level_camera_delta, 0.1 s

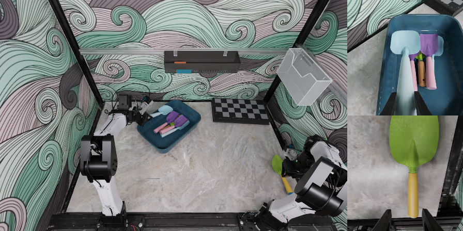R 534 805 313, -3 100 -7, 100 2 -10, 44. L -138 734 614, 52 66 54, 72 0 -70, 25. Camera 884, 0 76 65, 100 0 0

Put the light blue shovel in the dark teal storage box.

R506503501502496498501 L501501498499502499475
